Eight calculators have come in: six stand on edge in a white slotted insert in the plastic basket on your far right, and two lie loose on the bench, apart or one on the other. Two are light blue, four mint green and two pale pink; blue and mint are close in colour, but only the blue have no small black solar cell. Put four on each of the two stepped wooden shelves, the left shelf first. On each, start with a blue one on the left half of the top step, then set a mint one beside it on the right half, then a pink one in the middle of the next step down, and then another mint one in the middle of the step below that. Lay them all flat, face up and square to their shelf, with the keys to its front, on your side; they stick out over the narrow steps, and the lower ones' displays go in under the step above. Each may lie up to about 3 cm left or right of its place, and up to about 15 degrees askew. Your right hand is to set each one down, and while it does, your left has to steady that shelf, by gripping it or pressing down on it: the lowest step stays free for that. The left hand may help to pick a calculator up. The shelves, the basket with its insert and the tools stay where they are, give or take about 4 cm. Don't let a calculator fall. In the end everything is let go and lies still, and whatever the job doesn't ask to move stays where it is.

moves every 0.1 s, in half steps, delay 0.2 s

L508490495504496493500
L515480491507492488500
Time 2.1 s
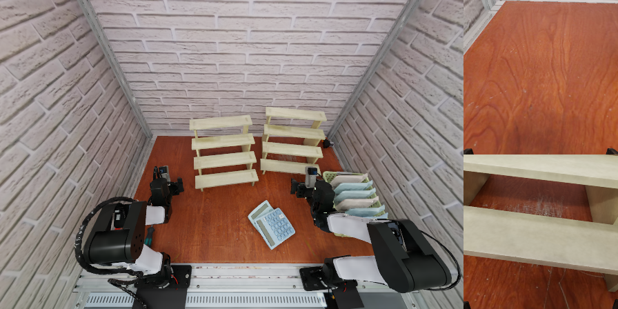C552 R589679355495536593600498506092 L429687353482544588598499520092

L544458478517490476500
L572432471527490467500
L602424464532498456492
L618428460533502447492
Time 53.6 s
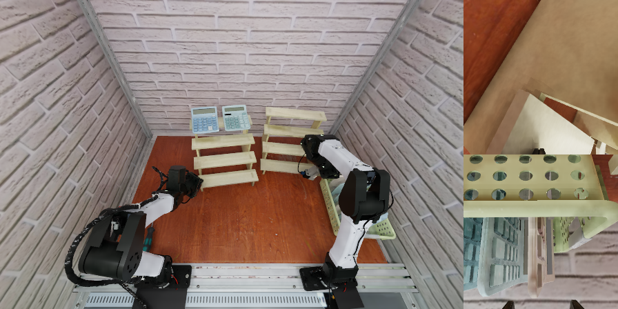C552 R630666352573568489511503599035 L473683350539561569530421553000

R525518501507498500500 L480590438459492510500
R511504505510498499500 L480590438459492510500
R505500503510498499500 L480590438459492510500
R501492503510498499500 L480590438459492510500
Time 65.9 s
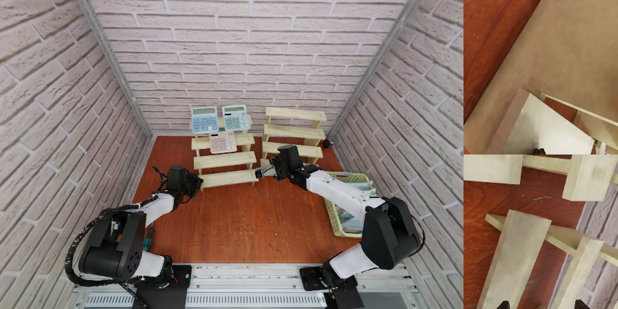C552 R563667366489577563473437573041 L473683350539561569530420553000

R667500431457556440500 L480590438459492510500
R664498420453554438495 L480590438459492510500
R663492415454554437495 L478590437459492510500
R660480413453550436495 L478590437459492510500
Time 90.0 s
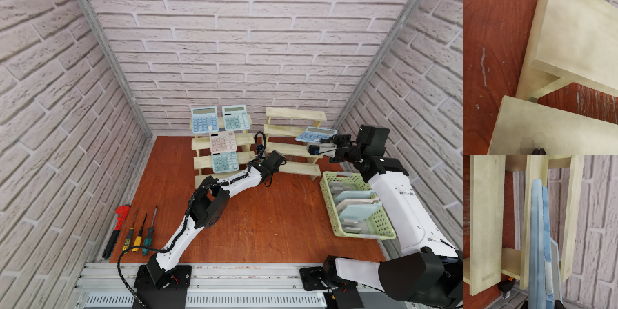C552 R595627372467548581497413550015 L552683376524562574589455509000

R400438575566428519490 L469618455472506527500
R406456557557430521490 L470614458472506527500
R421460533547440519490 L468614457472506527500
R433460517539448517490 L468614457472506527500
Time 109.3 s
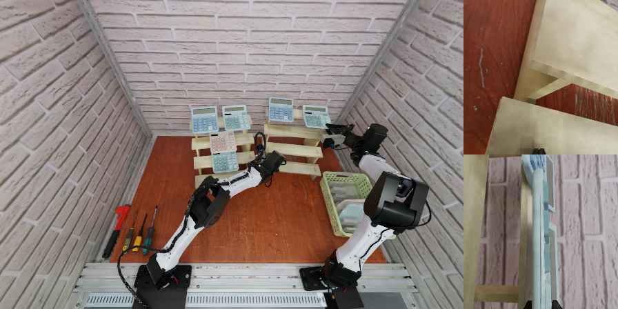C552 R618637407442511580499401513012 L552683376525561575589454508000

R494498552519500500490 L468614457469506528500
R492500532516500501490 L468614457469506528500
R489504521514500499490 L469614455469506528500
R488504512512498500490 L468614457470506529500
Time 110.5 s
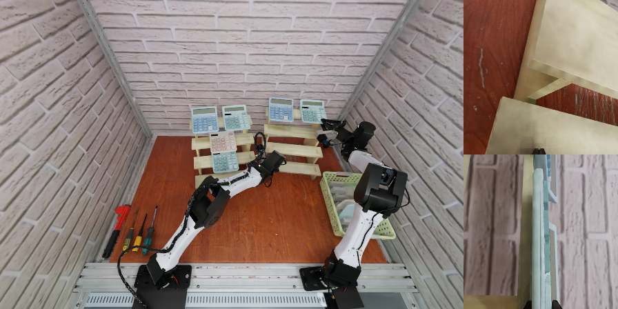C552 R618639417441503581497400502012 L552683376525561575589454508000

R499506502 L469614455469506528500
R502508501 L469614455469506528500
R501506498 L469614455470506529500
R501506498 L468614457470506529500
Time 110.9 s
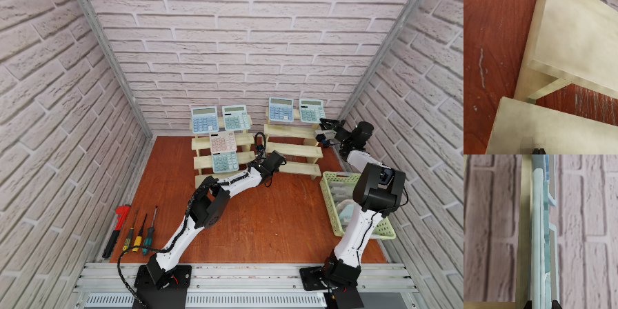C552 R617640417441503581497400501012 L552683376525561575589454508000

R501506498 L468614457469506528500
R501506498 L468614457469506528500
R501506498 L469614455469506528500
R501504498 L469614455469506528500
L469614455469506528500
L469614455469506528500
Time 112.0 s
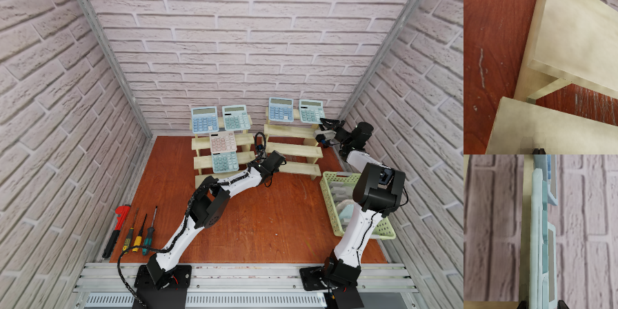C552 R617640417442502581497400501044 L552683376525561575589454508000

R502504501 L469614455469506528500
R502504501 L468614457469506528500
R502504501 L468614457469506528500
R500504496494498501500 L469614455469506528500
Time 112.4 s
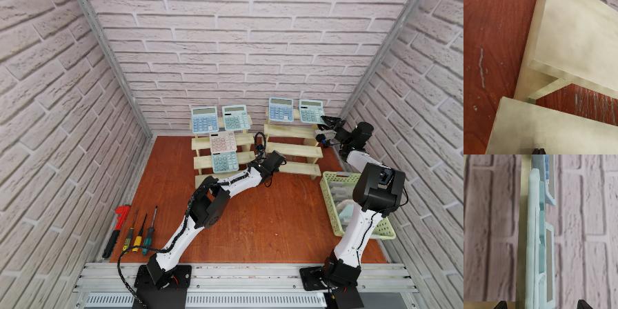C552 R617640417442502581498400501045 L552683376525561575589454508000

R499502490493498500500 L469614455469506528500
R503494469488498500500 L469614455469506528500
R506484452486498501500 L469614455469506528500
R519478427480506502500 L468614457470506529500
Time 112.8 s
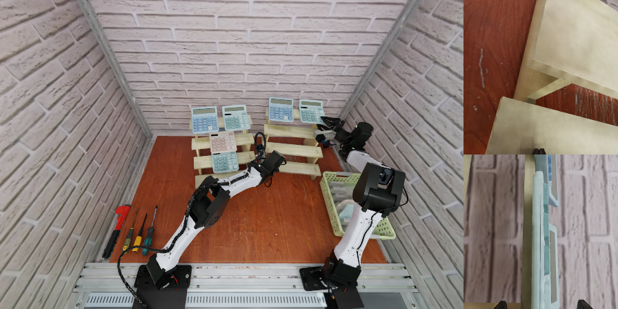C552 R616642417441504580499400505045 L552683376525561575589454508000

R531464411478516501500 L468614457470506529500
R533472408468532499500 L468614457469506528500
R532490414457546497500 L469614455469506528500
R522520419445556494500 L469614455469506528500
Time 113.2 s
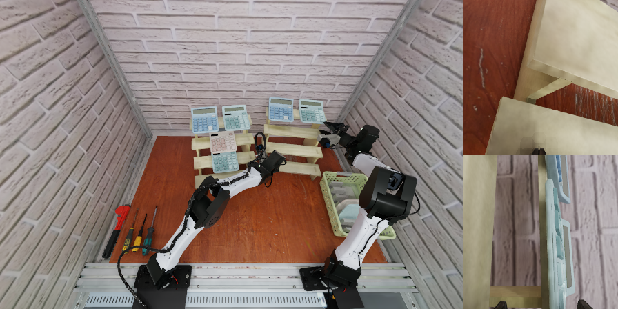C552 R620641405445514582503402519045 L552683376525561575589454508000

R518544417433564491500 L468614457469506528500
R509562409427564485500 L468614457469506528500
R502570398423562481500 L469614455469506528500
R502568379420560474495 L469614455469506528500
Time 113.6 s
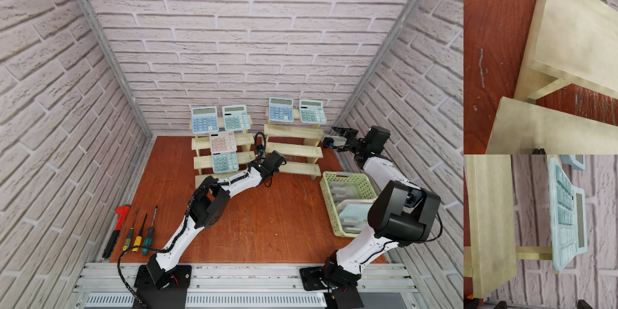C552 R623642394470538587510410542045 L552683376525561575589454508000

R506564365420558470495 L469614455469506528500
R504550349423554462495 L469614455469506528500
R502534341426550457500 L469614455469506528500
R501516334430544450500 L468614457469506528500
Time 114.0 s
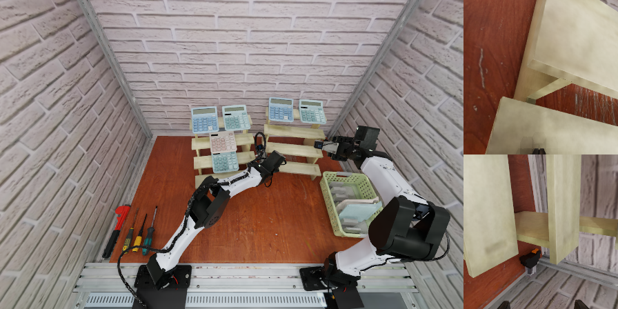C552 R620651378497570571514430570040 L552683376525561575589454508000

R506506330435540446500 L469614455470506529500
R516504326436534440500 L469614455469506528500
R524506324436530437500 L468614457469506528500
R533510332435526434495 L468614457469506528500
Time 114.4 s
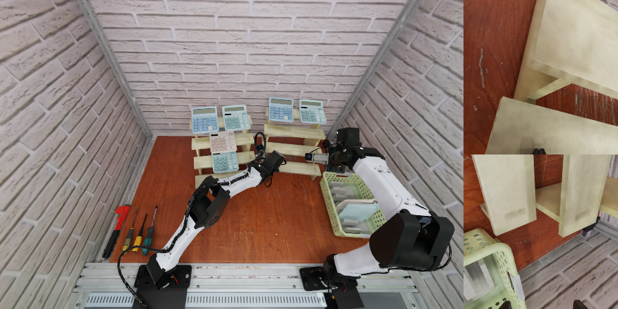C552 R616654356524587543513453588039 L552683376525561575589454508000

R539516338433522433495 L469614455469506528500
R543518355435518434500 L469614455469506528500
R544516372436512437500 L468614457470506529500
R539512399445506448500 L468614457470506529500
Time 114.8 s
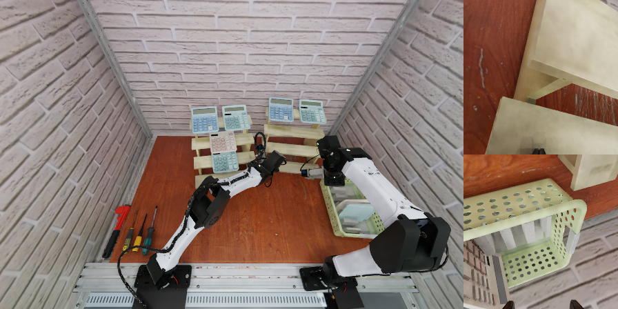C552 R617657337551585514513476596035 L552683376525561575589454508000

R533502419455502456500 L468614457469506528500
R525492440466500467500 L469614455469506528500
R518488455474498474500 L469614455469506528500
R515488465479496480500 L469614455469506528500
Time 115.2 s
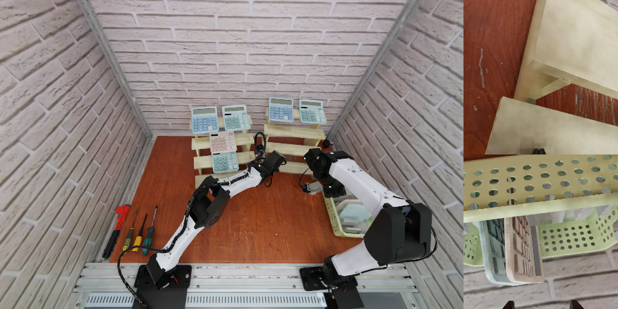C552 R620660327567574496514493599035 L552683376525561575589454508000

R513488468482496484500 L469614455469506528500
R512490470482494487500 L468614457469506528500
R511490471483494489500 L469614455469506528500
R510492473483494489500 L469614455469506528500
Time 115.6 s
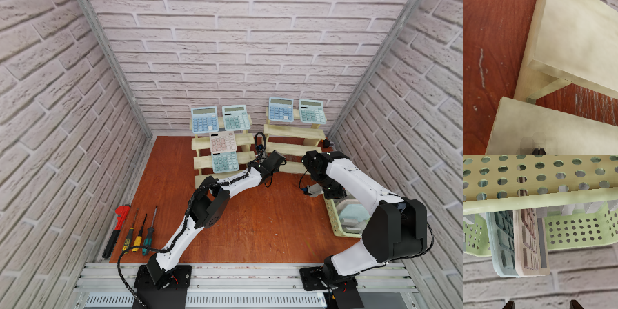C552 R621659326569572494514495599035 L552683376525561575589454508000

R507490476486496492500 L468614457469506528500
R505490484490496494500 L468614457469506528500
R504492490495498497500 L469614455469506528500
R501496494 L469614455469506528500
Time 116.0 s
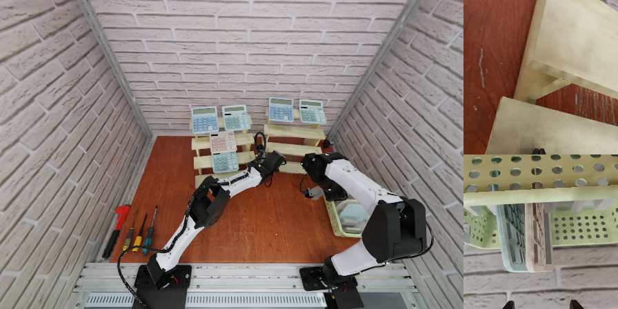C552 R621659324572568491513500599035 L552683376525561575589454508000

L469614455469506528500
L468614457470506529500
L469614455469506528500
L469614455469506528500
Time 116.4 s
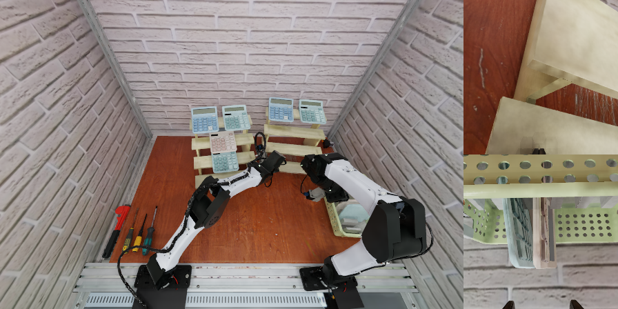C552 R622658323573567490512502599035 L552683376525561575589454508000

R504504509503498502500 L469614455469506528500
R507512516506496501500 L468614457469506528500
R522532518506496501500 L469614455469506528500
R537546520509496501500 L468614457470506529500
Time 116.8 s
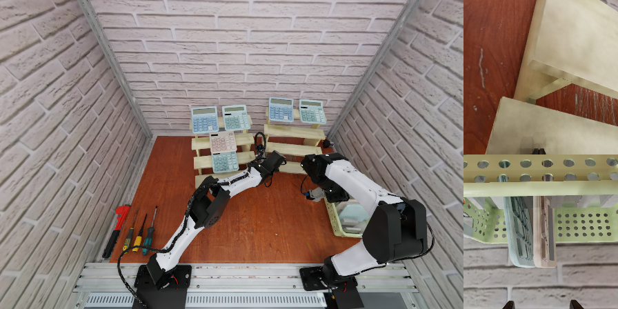C552 R622658323573568491511502599035 L552683376525561575589454508000

R550554514509498501500 L468614457469506528500
R554554512507500500500 L468614457469506528500
R544542513507500500500 L469614455469506528500
R535534512507502500500 L469614455469506528500
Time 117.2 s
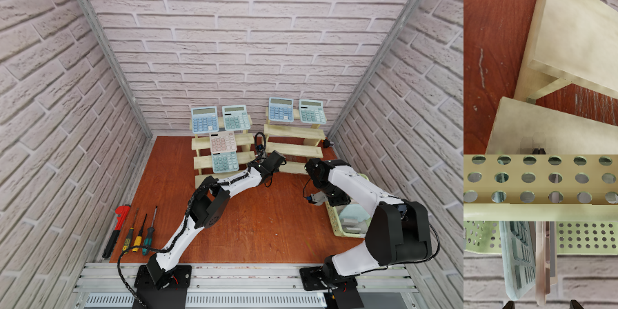C552 R628666321573567490510504599035 L552683376525561575589454508000

R522522514509502501500 L469614455469506528500
R513512513509502501500 L468614457470506529500
R510506514509502501500 L468614457469506528500
R508504514509502501500 L469614455469506528500
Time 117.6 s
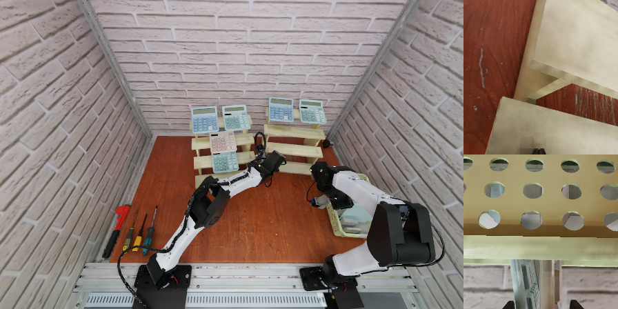C552 R632670321573567489510505599035 L552683376525561575589454508000

R509504512509504501465 L469614455469506528500
R507504511509504501465 L469614455469506528500
R505504515512504500476 L469614455469506528500
R505504515509504501476 L469614455469506528500
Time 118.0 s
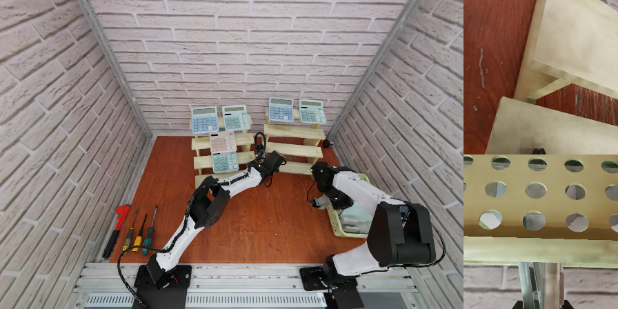C552 R632670321573567489509506599024 L552683376525561575589454508000

R503504514509504501476 L469614455469506528500
R502498508506504501490 L468614457470506529500
R502490504504504500490 L468614457469506528500
R499466502500504500490 L469612455469506528500
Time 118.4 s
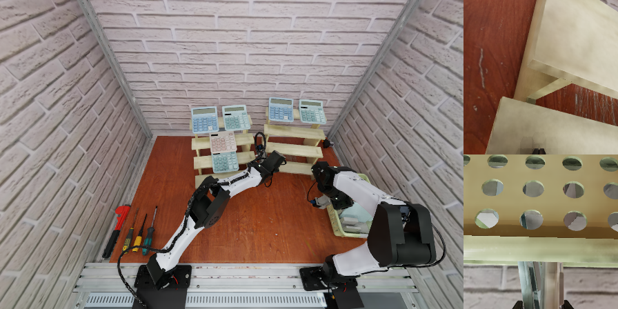C552 R632670321573567490509505599024 L552683376525561575589454508000

R498442499497504501490 L469614455469506528500
R497404501 L469614455469506528500
R501372498496500495490 L468614457469506528500
R503348495505500491490 L468614457469506528500
R503336488515500491490 L469614455469506528500
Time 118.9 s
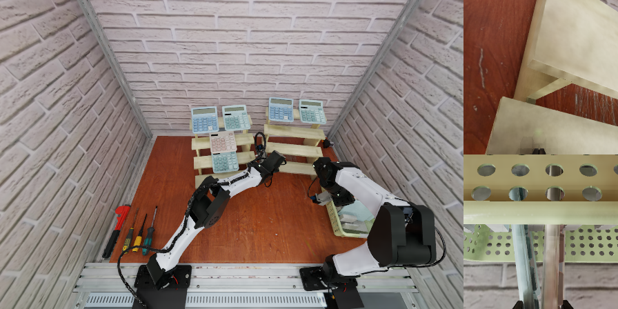C552 R631663324570571490511503599024 L552683376525561575589454508000

R494348487535498500490 L469614455469506528500
R485362491553496509490 L468614457469506528500
R464402508567490525480 L468614457469506528500
R445436532572484540480 L469614455469506528500
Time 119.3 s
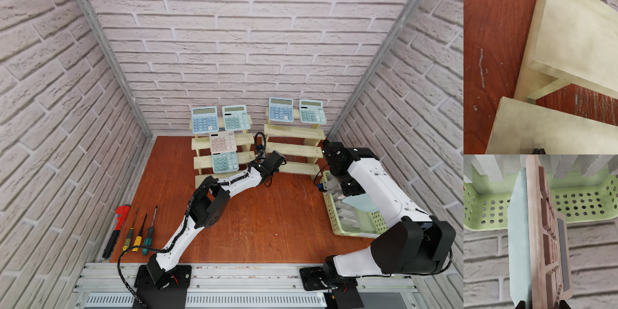C552 R630642324568573503512485598021 L552683376525561575589454508000

R429460562574472551480 L469614455469506528500
R419468582579464556490 L469614455469506528500
R415468596579456556490 L469614455469506528500
R412456608581452555490 L468614457469506528500
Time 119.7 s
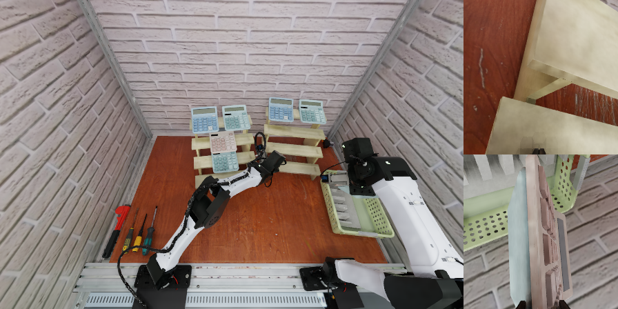C552 R623636326549580534511455589020 L552683376525561575589454508000

R416450613582446550490 L468614457469506528500
R417444616581438548490 L469614455470506529500
R422440612581430540490 L469614455469506528500
R423428605581426533490 L468614457469506528500
